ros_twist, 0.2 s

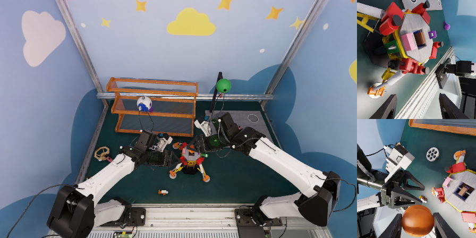R 223 0 259, 15 74 -66, 38 -66 -65, 41. L 202 76 161, 10 -79 -60, -33 -60 73, 59. Camera -138 74 882, 64 -2 -77, 0 -100 2

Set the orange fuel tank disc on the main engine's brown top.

right_twist: {linear: {x: 0.101, y: -0.017, z: -0.096}, angular: {x: -1.19, y: -0.28, z: 0.00}}
right_gripper: {position: 0.028}
left_twist: {linear: {x: 0.019, y: -0.006, z: -0.023}, angular: {x: 0.06, y: 0.11, z: 0.03}}
left_gripper: {position: 0.059}
